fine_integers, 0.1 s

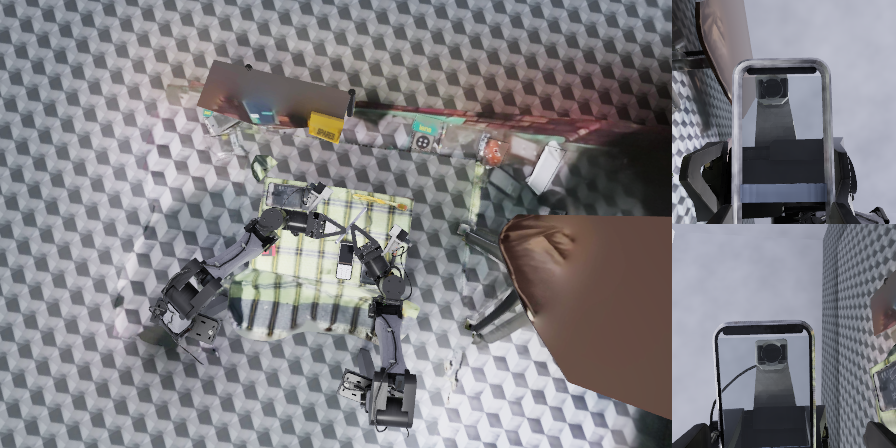R 443 -78 208, 64 77 -2, 3 -5 -100, 85. L 428 -43 216, 18 -98 5, -7 4 100, 52. Camera 380 -46 1331, 5 2 -100, 35 -94 0
44267,-7764,20800,-15381,5090,-5729,8476,42773,-4322,21601,15225,835,1942,5229

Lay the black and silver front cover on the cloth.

45444,-7407,21823,-15165,5126,-6072,8544,42773,-4322,21602,15223,853,1923,4826
